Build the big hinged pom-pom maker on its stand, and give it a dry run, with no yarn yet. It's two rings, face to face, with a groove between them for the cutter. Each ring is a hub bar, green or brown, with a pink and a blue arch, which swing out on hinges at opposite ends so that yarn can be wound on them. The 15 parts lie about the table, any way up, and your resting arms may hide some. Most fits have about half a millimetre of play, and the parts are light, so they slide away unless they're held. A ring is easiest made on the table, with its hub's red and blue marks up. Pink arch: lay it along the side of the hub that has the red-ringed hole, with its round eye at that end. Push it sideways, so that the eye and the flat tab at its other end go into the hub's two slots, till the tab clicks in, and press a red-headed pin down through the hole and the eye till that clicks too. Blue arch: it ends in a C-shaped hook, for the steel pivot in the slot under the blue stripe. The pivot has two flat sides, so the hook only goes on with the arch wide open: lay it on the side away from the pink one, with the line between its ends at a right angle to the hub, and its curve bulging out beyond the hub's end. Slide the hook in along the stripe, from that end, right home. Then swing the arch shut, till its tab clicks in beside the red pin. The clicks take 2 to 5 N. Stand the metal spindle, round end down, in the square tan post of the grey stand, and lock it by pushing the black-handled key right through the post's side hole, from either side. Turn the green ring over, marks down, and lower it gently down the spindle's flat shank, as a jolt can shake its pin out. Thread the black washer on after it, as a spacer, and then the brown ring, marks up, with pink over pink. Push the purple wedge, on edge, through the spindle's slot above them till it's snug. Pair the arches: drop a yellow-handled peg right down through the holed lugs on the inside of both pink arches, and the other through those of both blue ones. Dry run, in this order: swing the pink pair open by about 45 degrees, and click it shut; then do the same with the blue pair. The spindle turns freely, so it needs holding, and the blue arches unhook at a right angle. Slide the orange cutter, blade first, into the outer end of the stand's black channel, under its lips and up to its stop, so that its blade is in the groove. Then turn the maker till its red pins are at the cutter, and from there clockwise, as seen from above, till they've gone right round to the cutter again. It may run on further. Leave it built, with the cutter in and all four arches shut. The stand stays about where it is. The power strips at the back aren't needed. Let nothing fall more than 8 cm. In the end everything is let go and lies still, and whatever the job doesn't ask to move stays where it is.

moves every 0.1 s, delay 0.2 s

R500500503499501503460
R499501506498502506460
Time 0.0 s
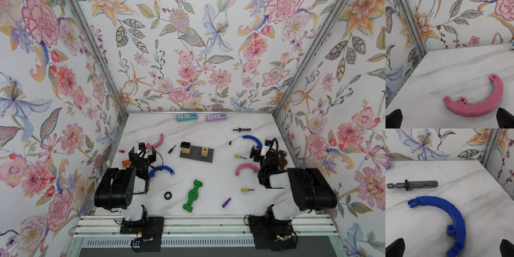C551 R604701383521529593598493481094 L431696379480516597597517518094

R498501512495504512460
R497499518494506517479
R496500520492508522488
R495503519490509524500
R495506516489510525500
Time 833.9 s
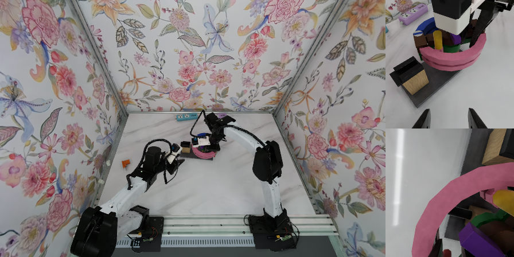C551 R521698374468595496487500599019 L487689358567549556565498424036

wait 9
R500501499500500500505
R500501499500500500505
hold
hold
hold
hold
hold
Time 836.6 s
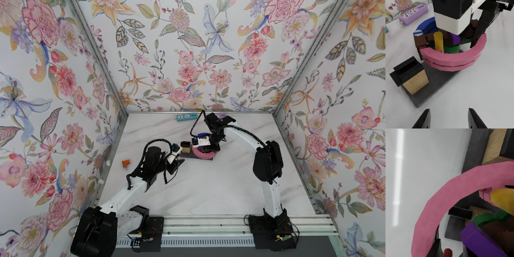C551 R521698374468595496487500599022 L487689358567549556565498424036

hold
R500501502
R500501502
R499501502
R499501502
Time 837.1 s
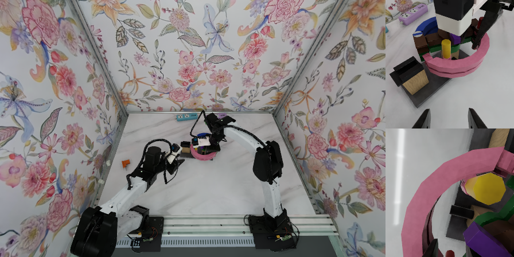C551 R521699373469595496487500599027 L487689358567549556565498424036

R499501502
R499501502
R499501502
R499500502
hold
hold
R499500501501500501505
R499500501501500501505
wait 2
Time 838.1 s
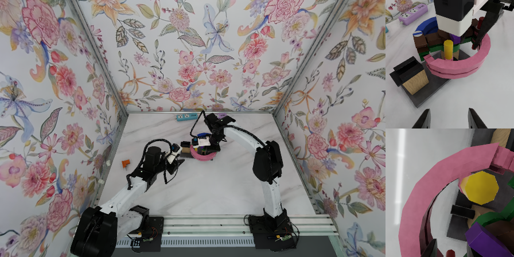C551 R522699373469595495487501599030 L487689358567549556565498424036

R499500501
R499500500
R499500500501500501505
R499499500501500501505
R499497501
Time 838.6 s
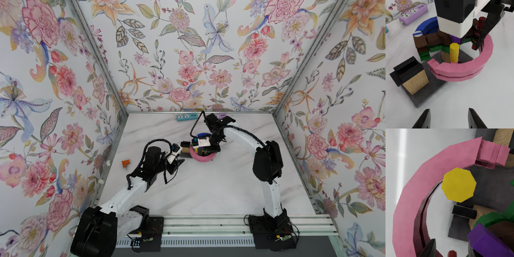C551 R522699373469595494487502599032 L487689358567549556565498424036

R499497501
R499497501
R499497501
R499497501
R499497501
R499497501
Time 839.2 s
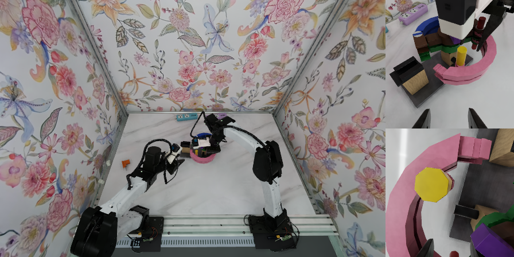C551 R522700372470595494487502599036 L487689358567549556565498424036

R499497501
R499497501
R499497501
R499497501
R499497501
R499497501
R499497501
R499497501
R499497501
R499497501
R499497501
R499497501
R499497501
R499497501
R499498500501500500506
R499498499501500500506
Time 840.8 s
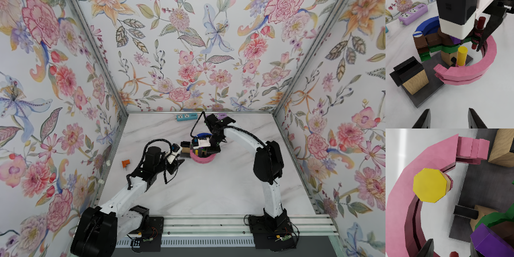C551 R522700372469595494487502599036 L487689358567549556565498424036

R500498499501500500507
R500499500
R500499500501500501505
R500499500
R500499500502500501505
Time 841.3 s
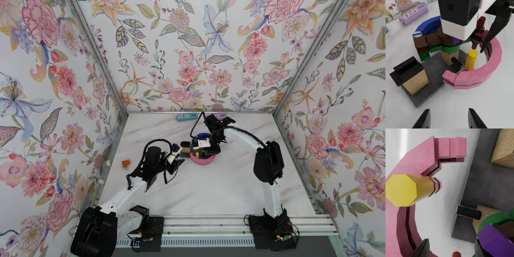C551 R522699371470595494487502599045 L487689358567549556565498424036

R500499499
R499499499501500501506
R499499499
R499499499501499500505
R500499499
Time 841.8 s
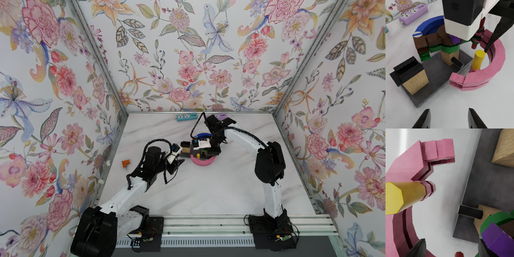C551 R522699371469595494487502599051 L487689358567549556565498424036

R500499499501499501505
hold
R500499499501500500505
hold
R500500499501500501506
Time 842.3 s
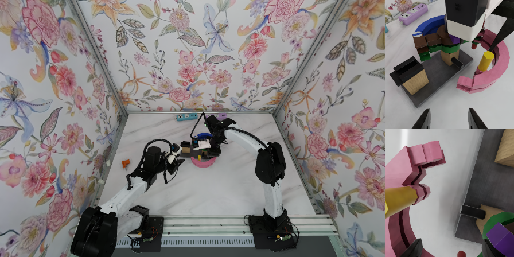C551 R522699370469595494487502599059 L487689358567549556565498424036

R500500499
R500500499502499501505
hold
R499500499501499500505
R499500499
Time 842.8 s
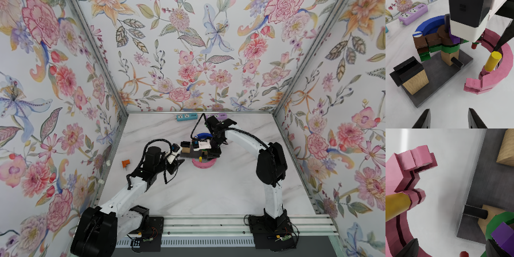C551 R522699369469595494487502599067 L487689358567549556565498424036

hold
hold
hold
hold
R500500501501500500487 L500500500500500500540
R500500501501500500487 L500500500501500500540
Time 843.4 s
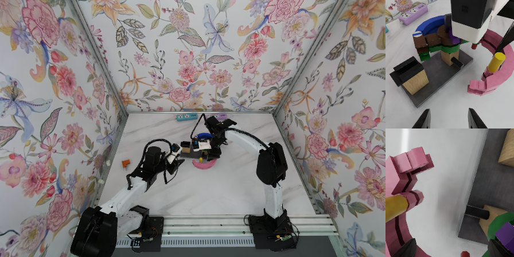C551 R522699368469595494487502599070 L487689358567549556565498424036

R501500499500500500493 L500501500500500500539
R503502495 L500500500500500500519
R504503494 L500500500500500500510
R504503494497500498500
R504503494497500498500
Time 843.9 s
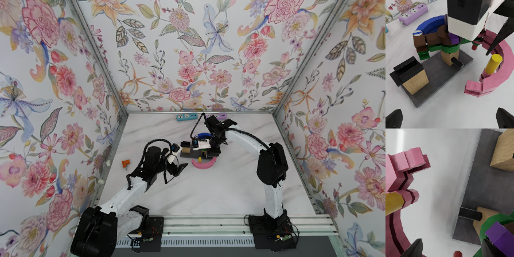C551 R521698370467595497487498599058 L487689358567549556565498424093

R504503494497500498500
R504496494497500498500
R504490494497500498500
R504475494497500498500 L502500500500500504500
R504461494497500498500 L504499500499501507500
R505469493497500498500 L503498501499500507500
R510474489495501497500 L507494503498502512500
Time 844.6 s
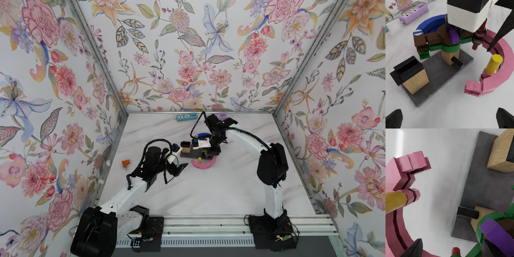C551 R521696370467594498487498599058 L487689358567549556565498424093

R515480485492502496500 L510496503496503518500
R523483490492506501500 L513497502494504523500
R529488496494509506500 L511500500493504527500
R537499499493513511500 L508505498492503529500
R537504503495516515500 L505507497491503531500
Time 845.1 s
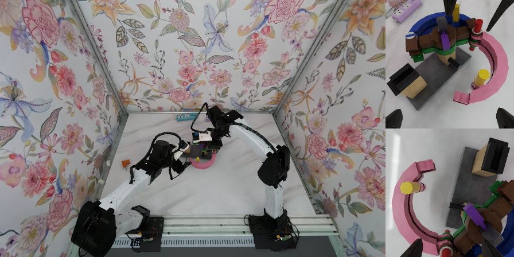C551 R520682371464593503488493599058 L492685359562559552561504421093

R532505507496516518500 L504508496491503531500
R527504509498516520500 L502507496491503532500
R525503512499515522460 L501506495491503532500
R525503512500515522460 L501505494491503532500
R525501513500515523469 L500504493491503532500
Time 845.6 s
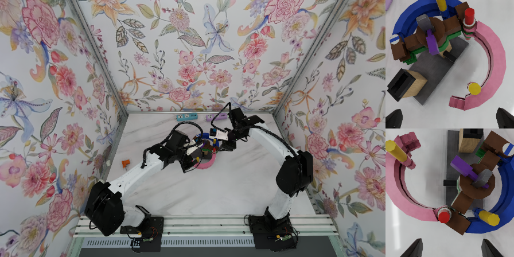C551 R539683374450586511512494599049 L501683360541581542551517416093

R524500513500514522490 L498504493491504532500
R513498509500509517495 L493506492493502525500
R507498506499506514500 L492505492493502526500
R505498504499505513500 L493504491492503528500
R503500499497503510500 L500501494492504529500
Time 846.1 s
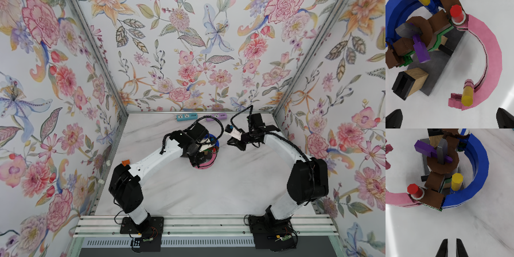C551 R551685379437574526533495594008 L507681360517593533540524412093

R503501498496502507500 L499503493491504530500
R499500497496500505500 L491510490492503526500
R498501495496499504500 L485513490493502521500
R499502494495500504500 L482515490495501516500
R499503494495500503500 L486512494497500512500
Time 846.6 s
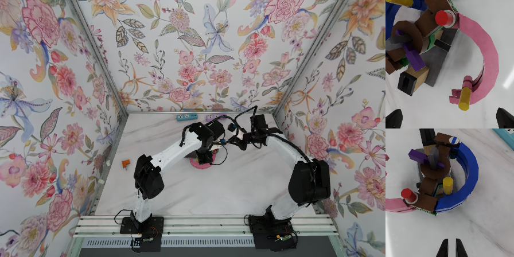C551 R552684381433568530536495593007 L513681360495596527529527408093

R499503494495500503500 L491513496498501509500
R500504494495499503500 L492516496497501508500
R500505493494499503500 L493518496497500508500
R500505493494499503500 L493516497497500507500
R500505493494499502500 L494513498498500506500
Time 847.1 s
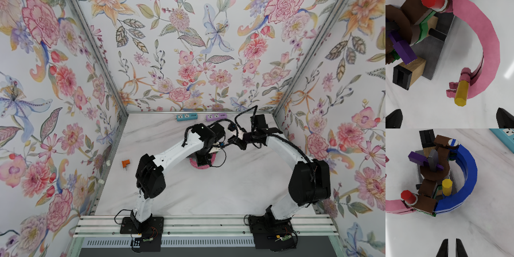C551 R552683381433568530536495593007 L510683359489596525526527408093

R500505494494500502500 L494512497498500506500
R500505494494500502500 L494511497498500506500
R500505494494500502500 L494510497498500506500
R500505494494500502500 L494509497498500506500
R500505494494500502500 L494509497498500506500
